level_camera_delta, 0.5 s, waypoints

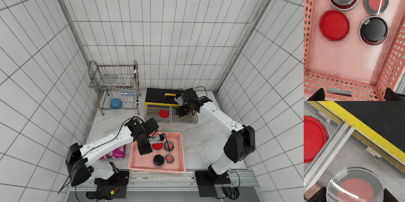R 201 706 495, -22 90 39, 87 -1 50, 61. L -28 726 258, 17 99 2, 21 -2 -98, 77. Camera 886, 0 77 64, 100 0 0

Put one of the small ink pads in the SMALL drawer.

R499490507504502502489 L572580467500526515499
